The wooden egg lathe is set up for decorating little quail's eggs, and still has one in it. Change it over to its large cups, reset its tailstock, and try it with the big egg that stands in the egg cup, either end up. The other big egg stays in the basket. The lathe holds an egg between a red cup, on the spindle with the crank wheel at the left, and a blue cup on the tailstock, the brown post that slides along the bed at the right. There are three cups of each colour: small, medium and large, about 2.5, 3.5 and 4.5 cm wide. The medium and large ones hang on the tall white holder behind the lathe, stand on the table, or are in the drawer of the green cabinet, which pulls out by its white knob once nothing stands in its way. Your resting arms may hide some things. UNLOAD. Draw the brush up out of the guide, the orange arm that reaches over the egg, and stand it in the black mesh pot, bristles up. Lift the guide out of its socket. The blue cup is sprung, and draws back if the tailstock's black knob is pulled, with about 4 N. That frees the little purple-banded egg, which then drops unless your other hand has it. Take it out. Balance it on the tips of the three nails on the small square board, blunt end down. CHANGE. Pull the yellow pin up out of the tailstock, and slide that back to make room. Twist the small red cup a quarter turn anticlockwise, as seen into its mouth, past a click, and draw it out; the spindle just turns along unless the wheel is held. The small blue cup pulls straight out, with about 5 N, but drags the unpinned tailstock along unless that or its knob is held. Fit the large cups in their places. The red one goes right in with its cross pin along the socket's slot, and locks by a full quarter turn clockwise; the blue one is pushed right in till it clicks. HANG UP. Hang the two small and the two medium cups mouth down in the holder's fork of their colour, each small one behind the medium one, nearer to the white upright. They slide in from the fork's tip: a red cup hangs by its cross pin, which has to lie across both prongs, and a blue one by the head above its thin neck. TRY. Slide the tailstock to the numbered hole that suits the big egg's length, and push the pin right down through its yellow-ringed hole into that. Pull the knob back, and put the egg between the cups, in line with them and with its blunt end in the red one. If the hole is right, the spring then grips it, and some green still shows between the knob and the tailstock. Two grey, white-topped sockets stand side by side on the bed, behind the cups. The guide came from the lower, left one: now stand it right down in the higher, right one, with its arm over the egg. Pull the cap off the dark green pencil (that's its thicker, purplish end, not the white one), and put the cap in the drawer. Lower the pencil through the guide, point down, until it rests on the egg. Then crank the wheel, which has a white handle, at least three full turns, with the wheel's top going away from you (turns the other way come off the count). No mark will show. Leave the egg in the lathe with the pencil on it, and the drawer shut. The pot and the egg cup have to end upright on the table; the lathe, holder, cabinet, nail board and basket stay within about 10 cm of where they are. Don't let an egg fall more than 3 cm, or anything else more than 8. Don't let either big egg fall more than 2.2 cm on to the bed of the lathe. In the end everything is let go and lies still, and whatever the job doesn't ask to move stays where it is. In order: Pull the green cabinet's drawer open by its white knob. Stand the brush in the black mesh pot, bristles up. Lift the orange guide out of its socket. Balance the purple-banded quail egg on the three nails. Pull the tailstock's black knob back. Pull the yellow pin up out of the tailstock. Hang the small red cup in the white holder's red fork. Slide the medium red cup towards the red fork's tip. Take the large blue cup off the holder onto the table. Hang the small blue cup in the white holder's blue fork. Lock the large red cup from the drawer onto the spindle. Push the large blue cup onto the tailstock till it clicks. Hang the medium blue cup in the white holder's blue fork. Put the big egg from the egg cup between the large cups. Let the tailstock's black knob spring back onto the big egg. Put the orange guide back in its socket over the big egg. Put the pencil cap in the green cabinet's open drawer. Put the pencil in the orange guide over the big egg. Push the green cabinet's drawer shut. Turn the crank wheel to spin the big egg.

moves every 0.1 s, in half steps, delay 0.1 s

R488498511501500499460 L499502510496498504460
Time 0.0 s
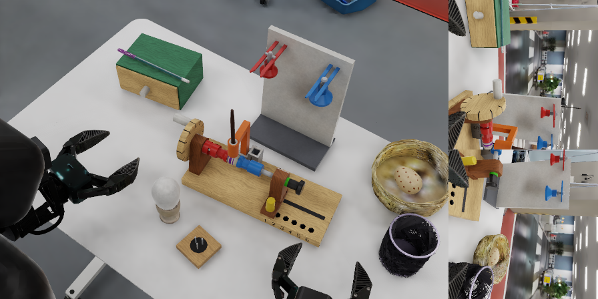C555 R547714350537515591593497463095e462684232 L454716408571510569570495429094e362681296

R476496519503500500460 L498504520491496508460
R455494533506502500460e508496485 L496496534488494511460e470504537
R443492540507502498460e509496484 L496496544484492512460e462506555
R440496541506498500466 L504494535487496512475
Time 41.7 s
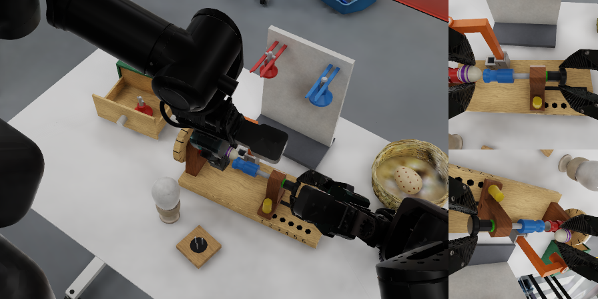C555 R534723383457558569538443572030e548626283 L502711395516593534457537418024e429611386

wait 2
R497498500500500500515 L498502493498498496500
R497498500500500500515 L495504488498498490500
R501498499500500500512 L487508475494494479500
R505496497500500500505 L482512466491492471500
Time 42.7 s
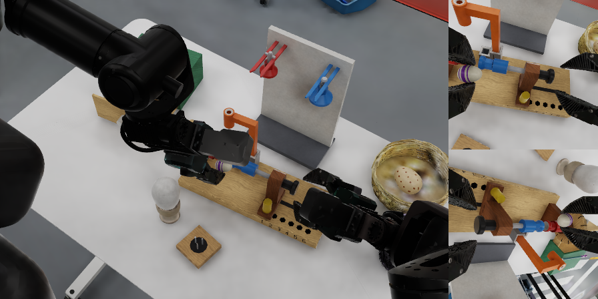C555 R536718379457558569539443572041e550622278 L498713386543585531480542412024e407623395

R507468474492520506489 L476514455488492465500
R495478488488528511495 L472516454489490467500
R480492493485530511500 L473516452489490467500
R479496497485532511500 L469522451489490467500
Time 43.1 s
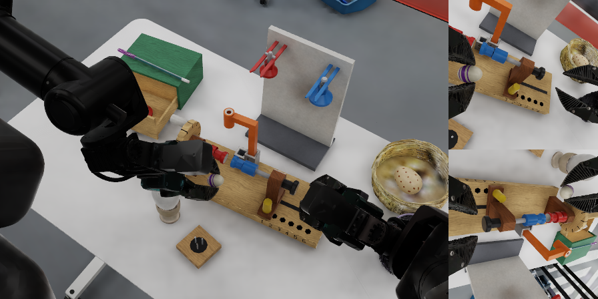C555 R538715375468563571555451568030e552614270 L495714379562573530497540408024e390633397

R474498499484532512500e502484480 L469520454489490467500
R476500500484534512500e502488486 L469522451488490468500
R475496504485534511500 L469520454488490468500
R473498503485532511500 L467524452488490468500e432560462
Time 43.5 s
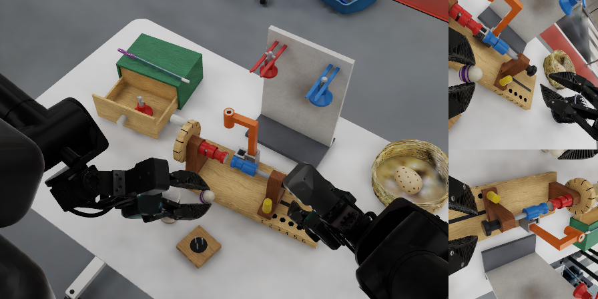C555 R534716375482570569577466554030e552609269 L491715370579554531515532406024e374646391

R473498503485532511500 L466524454489490467500e439560457
R473500503484532510500 L466526454488488468500
R472500505484532510500 L468528461488488468500
R472500505485532511500e494500524 L472526462488488468500
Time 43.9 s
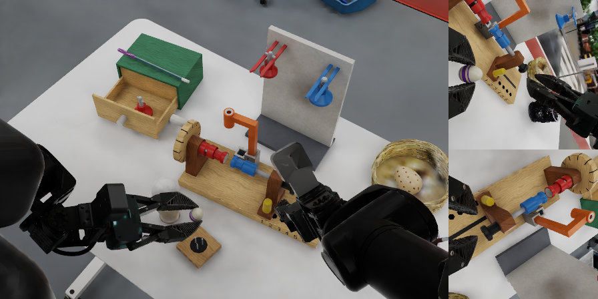C555 R531716375494577564590477536030e551607273 L487717363588533534530519406024e367657383

R473500503485532511500e494504524 L483530474490490469500
R473504500484532512500 L495530485491490468500
R472504502482532511500 L506534505493488472500
R476504503484532510500 L515538513493490475500
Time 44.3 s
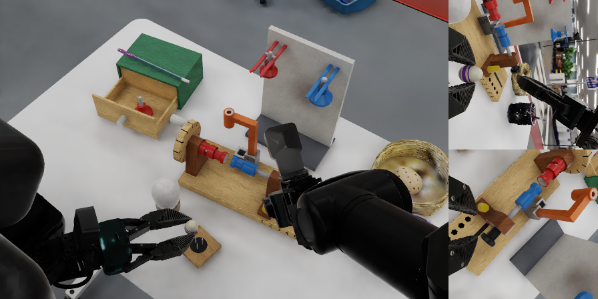C555 R527717375502584554598488514030e550607279 L487721361591515539539504408024e368667375

R475504504484532510500 L512540516496494483500
R477506501484532510500 L505548510498496490500e514540457
R476504500484532510500 L500538506e506528466
R477506499482532511500 L499530501
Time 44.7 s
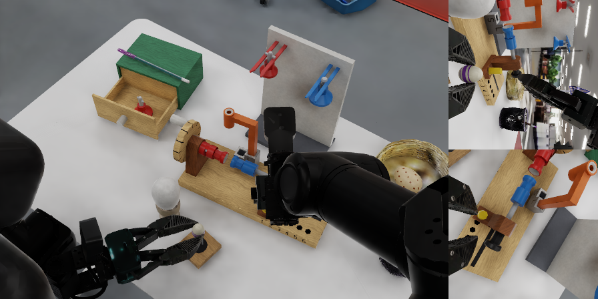C555 R524718374508590543599495491030e547608286 L489729363591510541541500409024e372674369

R476508503484532510500e489520530 L499514501
R479508503484532510500e489524528
R479516503489522509500
R489518506495510506500
